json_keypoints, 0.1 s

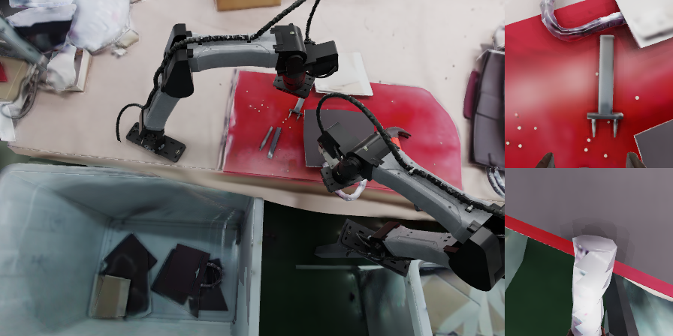R 100 -186 65, 2 4 -100, 72 -70 -1, 11. L 297 28 125, 36 0 -93, 4 -100 2, 46. Camera -188 -77 826, 28 15 -95, 44 -90 -1
{"right": {"points": [97.4, -190.6, 184.5, 88.3, -174.9, 64.9, 110.9, -196.8, 64.4]}, "left": {"points": [254.4, 28.2, 237.2, 298.8, -5.1, 125.8, 295.9, 61.2, 124.6]}}

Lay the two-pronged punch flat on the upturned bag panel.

{"right": {"points": [95.5, -192.2, 182.3, 90.5, -180.0, 62.7, 104.9, -193.9, 62.3]}, "left": {"points": [256.6, 25.9, 230.5, 301.2, -7.9, 119.3, 298.3, 58.4, 117.8]}}
